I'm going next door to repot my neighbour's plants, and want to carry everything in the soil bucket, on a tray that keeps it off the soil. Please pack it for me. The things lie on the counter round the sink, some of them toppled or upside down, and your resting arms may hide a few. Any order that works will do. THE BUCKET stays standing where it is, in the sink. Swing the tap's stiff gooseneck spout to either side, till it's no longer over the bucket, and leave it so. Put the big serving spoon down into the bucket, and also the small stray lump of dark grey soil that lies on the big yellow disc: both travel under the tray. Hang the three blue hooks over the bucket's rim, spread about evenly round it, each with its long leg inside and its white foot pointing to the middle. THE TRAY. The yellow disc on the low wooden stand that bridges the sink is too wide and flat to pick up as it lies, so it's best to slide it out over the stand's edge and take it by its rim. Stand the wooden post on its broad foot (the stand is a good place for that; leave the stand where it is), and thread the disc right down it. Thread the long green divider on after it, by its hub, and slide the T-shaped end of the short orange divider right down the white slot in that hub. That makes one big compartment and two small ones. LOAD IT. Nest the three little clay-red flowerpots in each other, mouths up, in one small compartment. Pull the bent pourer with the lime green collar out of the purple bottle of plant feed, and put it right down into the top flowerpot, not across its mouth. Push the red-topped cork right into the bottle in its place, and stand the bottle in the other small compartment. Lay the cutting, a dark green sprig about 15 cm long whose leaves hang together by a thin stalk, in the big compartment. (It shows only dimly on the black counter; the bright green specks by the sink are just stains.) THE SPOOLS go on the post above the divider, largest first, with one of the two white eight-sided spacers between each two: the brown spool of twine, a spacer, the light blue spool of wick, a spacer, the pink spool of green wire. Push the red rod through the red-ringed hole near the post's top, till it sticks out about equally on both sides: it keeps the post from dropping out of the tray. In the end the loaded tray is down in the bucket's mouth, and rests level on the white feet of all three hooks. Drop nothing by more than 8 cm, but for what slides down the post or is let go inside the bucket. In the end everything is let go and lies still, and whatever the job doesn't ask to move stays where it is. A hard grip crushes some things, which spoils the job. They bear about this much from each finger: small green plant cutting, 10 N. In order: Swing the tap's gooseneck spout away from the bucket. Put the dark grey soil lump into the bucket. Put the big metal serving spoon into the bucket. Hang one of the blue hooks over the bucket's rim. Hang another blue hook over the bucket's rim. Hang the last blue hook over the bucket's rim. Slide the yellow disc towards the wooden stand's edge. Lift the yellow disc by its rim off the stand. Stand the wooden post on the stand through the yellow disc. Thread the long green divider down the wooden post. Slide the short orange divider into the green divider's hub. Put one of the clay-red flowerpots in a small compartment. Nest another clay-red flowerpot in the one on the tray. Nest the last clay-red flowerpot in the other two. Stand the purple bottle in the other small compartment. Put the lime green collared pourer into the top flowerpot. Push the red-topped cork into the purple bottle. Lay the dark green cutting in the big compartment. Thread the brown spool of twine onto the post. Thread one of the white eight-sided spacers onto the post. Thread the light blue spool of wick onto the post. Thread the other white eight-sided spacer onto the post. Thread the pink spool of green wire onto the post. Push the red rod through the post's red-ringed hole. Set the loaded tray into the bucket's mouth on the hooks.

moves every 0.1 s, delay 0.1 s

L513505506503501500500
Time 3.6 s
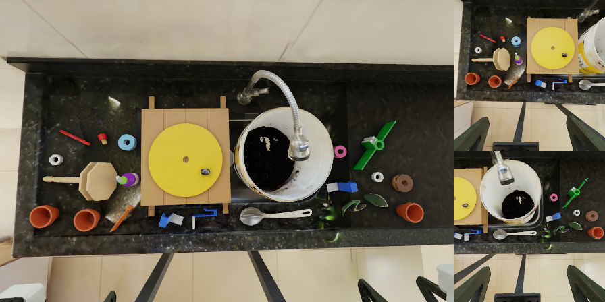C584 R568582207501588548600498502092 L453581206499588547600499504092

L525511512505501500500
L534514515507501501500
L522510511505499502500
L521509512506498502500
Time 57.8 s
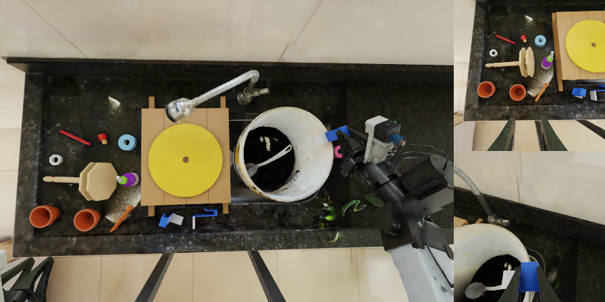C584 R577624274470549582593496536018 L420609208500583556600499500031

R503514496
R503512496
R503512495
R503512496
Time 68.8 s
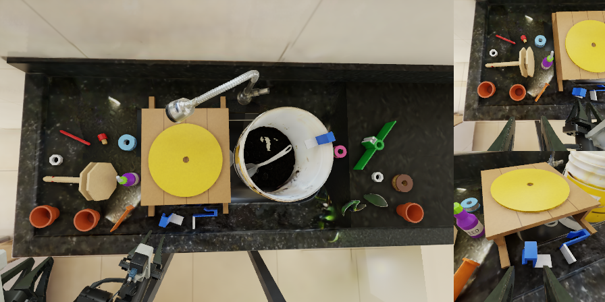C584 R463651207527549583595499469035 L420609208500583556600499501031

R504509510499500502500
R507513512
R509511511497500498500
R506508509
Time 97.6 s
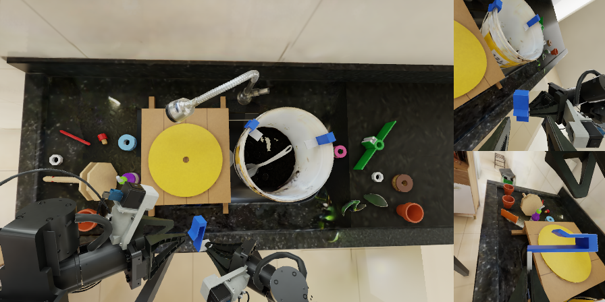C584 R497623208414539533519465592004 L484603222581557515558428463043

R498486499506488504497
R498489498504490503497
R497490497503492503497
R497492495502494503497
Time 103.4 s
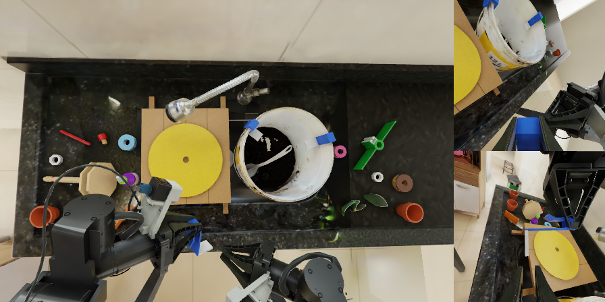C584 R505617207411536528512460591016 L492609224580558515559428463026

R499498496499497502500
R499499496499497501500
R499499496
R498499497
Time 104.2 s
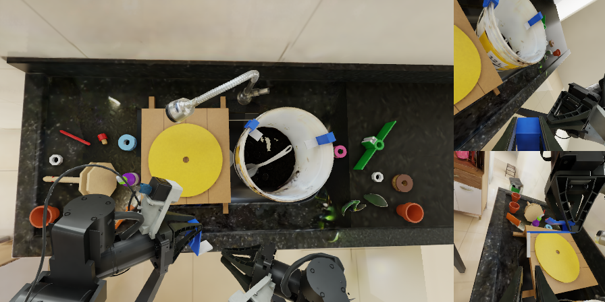C584 R505616206410534525510460591016 L492609224580558515559428463026

hold
R500502500
R500502500
R500502500
hold
R500502500
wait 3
R511506501495507499500 L501493499503502499490
R522510501490514497500 L502485498506503497490
R532510501487521497500 L501487499506502498490
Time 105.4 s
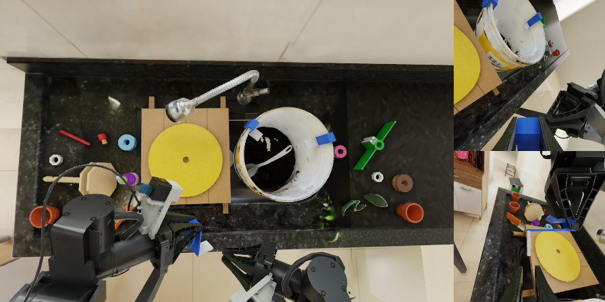C584 R508616207411536528514463592016 L492608224581557515558427463026

R536508500487524497500 L499490499505501499490
R539502504487526497500 L508494502509496503490
R540497507488527498500 L517498504514491505490
R529497507492519498500 L514502498509491506490
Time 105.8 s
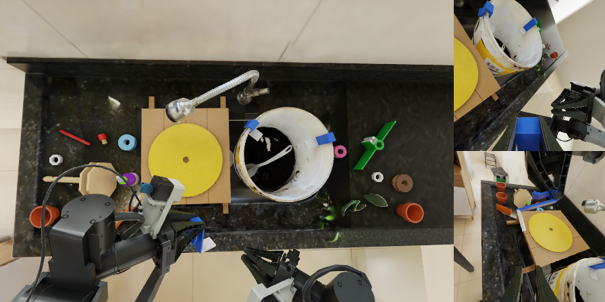C584 R520616207421543544536474590016 L497606226582554521557432453026

R529497506492519498500 L511509496505487507490
R533496506491521498500 L512510504509483507490
R538491507492524498500 L517510503513481508490
R539489509492525498500 L516508504513480508490
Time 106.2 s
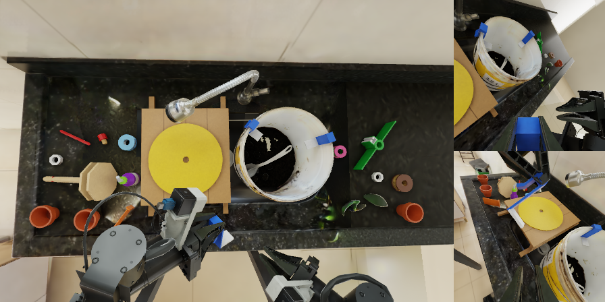C584 R530616207432550554554484583016 L506606225578552535563441449026

R539491508491525498500 L514514508513478509490
R540492507491525497500 L512519511513477510490
R540493507491525497500 L510519511514476510490
R540494507491525497500 L509518513514476510490
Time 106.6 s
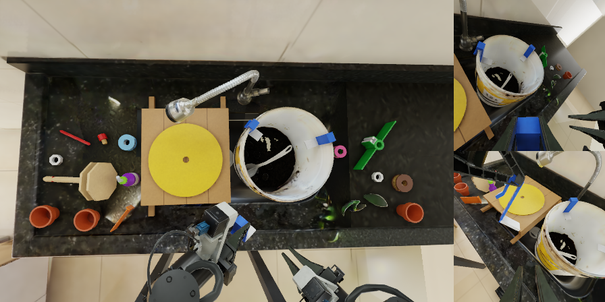C584 R542615208448559562572492569016 L518606225570547554571453448026

R541495506490525497500 L508519514515476511490
R541496506490525497500 L507520515516476512490
R542496506490525497500 L508514515518476511490
R542496505489525497500 L509507517519475510490
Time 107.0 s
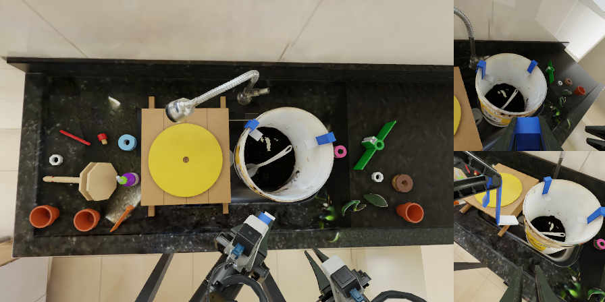C584 R554613209464567565587498550016 L528606228559537572580465451026

R542495505490525497500 L508506516519475511490
R542495505490525496500 L508503516520475511490
R543495504490526496500 L508498515521476511490
R543496503490526496500 L508499514520476511490
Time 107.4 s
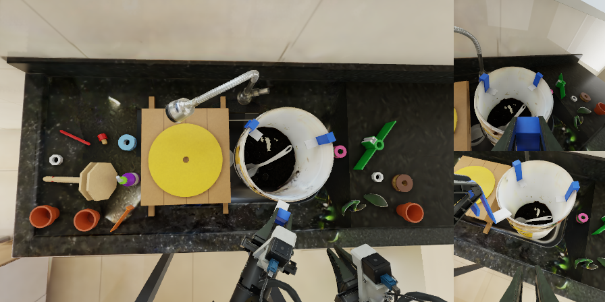C584 R565612209481576562596501528016 L538608230545523586589479459026

R541493503491525496500 L508501513519476511490
R539490502492523497500 L508503511519476512490
R528491501496517497500 L503510510516478511490
R517494501498511497500 L498516508511480510490
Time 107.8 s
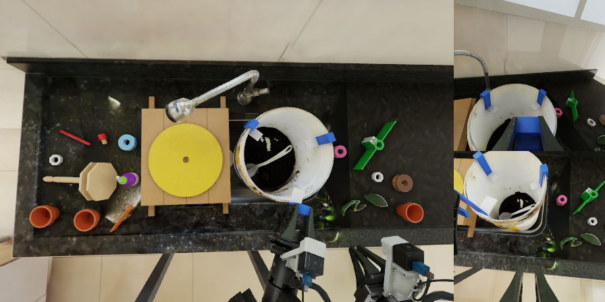C584 R576610210495582557600501507016 L547607232530504595595489471026

R508498499499506498500 L494518507507484509490
R506498500500504498500 L490516505504488507490
R504498500500503499500 L488513502502491506490
R504498500 L488512501500493505490
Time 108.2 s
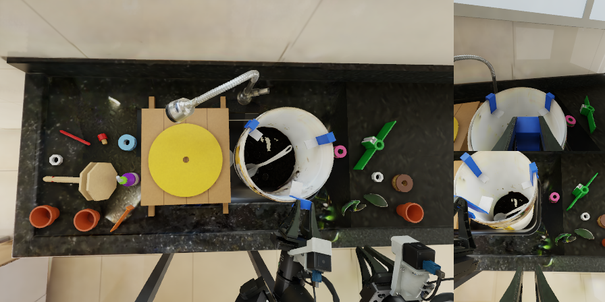C584 R577610210498582556600500503016 L548612234521499598598496479026

R503498500 L489513500500494504490
R502498500 L490515500499495504490
L490518499499495504490
L490519499499495505490
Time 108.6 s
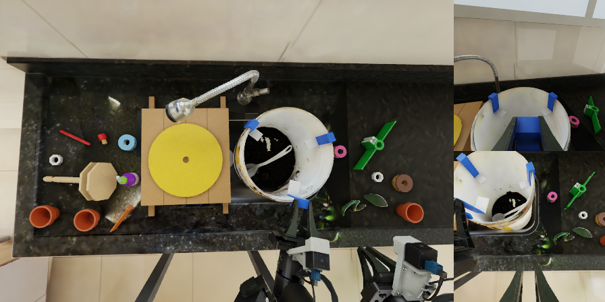C584 R578610210499583556600500501016 L548613234519499598598497481026

L490518499499495505490
L490516498498496504490
L490513498499496504490
L490511498499496503490
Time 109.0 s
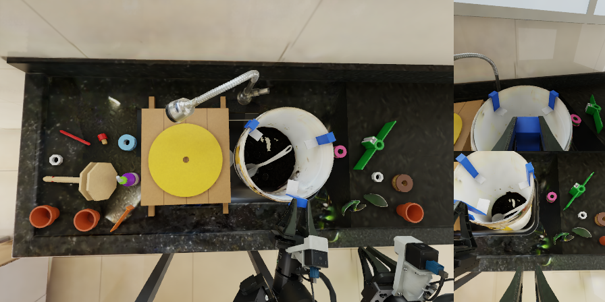C584 R578609210499583556600500501016 L547615234519499598598497481026

L490511498499496503490
L490512498498496504490
L491512498498497504490
L493508499499497503490
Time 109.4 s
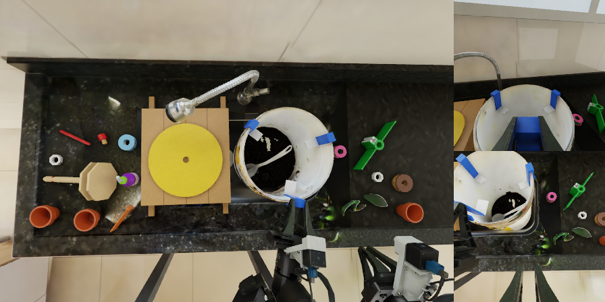C584 R578609210499583557600500501016 L546616234517500599599499483026

L496504500
L498502500
L500502500
L500502500
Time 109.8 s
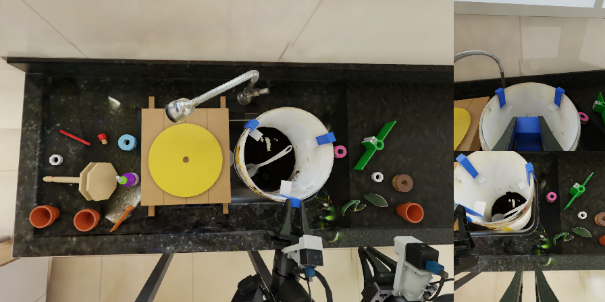C584 R578609210499583556600500501016 L545617234515501599599500485026

hold
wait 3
L501503499499501500490
L502506498498500500490
L502508497497500500490
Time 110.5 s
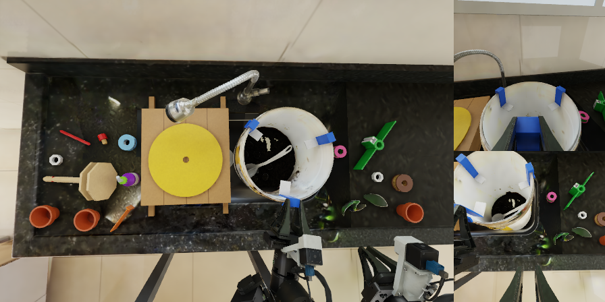C584 R578609210499583556600500501016 L545618233515501599599501485026

L502508497497500499490
L501506498498500497490
L500506499499499497490
L500509499
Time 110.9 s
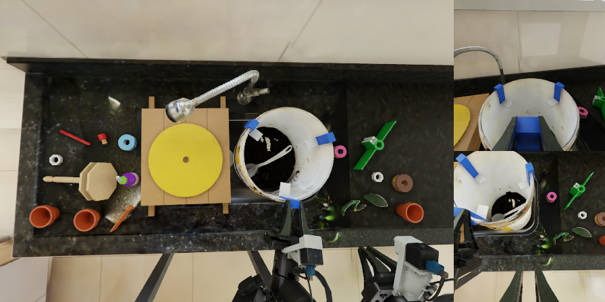C584 R578609210499583556600500501016 L545620232516503599599502484026

L500510499
L500507499500500497490
L499506499500500497490
L499507500500500497490
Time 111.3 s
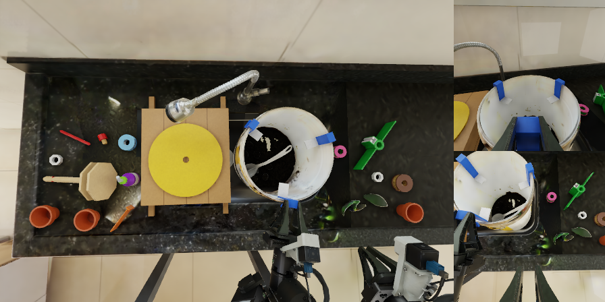C584 R578609210500582557600500501016 L545623232515503599599502485026

L500507500
L500508499
L500508499
L500506499
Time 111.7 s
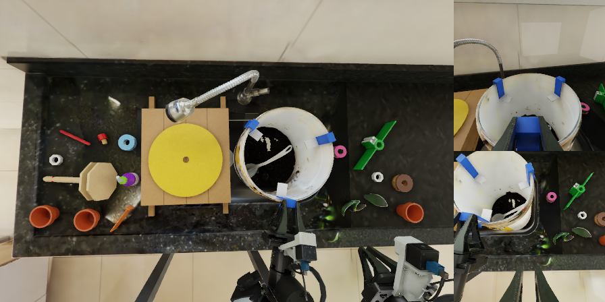C584 R578609210500582557600500501016 L545626232515503599599502485026

L500507499
L500507500
L500507500
L499508499
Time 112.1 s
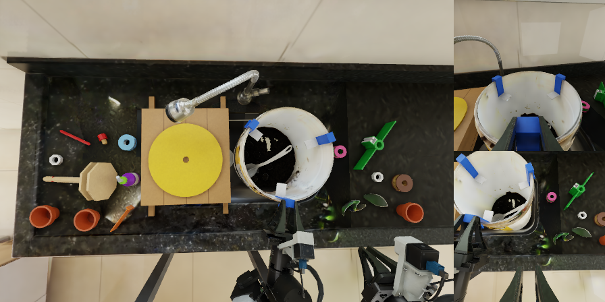C584 R578609210500582557600500501016 L545628232515503599599502484026

L499508499
L500508499
L500509499
L500510499
